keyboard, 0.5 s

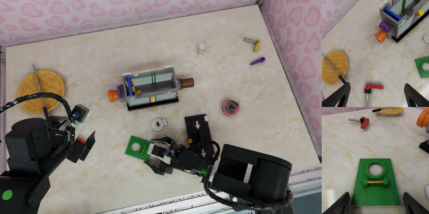R -32 752 50, -87 40 29, 32 0 95, 79. L -225 572 105, 14 77 63, 84 24 -48, 79. Camera 767, 0 96 28, 100 0 0

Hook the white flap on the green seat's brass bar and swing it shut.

R> d13 r6 s4 x1 L> x1
